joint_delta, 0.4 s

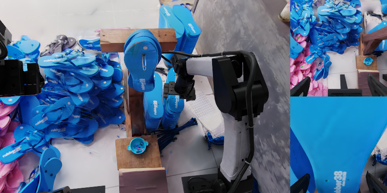R joints 9 132 82 -42 1 19, 390 -182 201, -2 -1 -100, -18 -98 2, 91. L joints 13 77 98 -85 6 11, 271 285 579, 45 0 -89, 1 -100 1, 92. Camera 23 41 951, 46 -9 -88, -10 -99 5

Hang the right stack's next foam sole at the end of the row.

R500500500500500500438 L500500500500500500501
